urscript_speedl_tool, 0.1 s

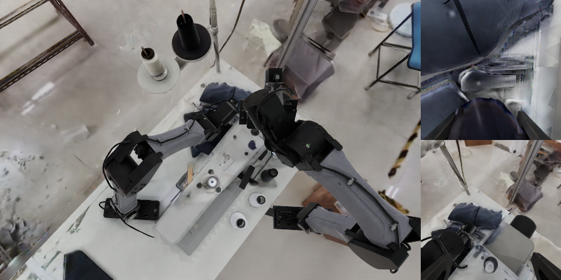R 130 583 256, 2 67 74, 100 -1 -1, 91. L 21 867 290, 22 90 38, 81 5 -59, 69. Camera 890, -2 97 25, 100 2 0

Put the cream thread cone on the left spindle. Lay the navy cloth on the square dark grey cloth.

speedl(in_tool([0.000, 0.000, 0.000, 0.00, 0.00, 0.00]), a=5) # right
rq_move(0) # right
speedl(in_tool([-0.005, 0.000, 0.004, 0.00, 0.00, 0.00]), a=5) # left
rq_move(118) # left
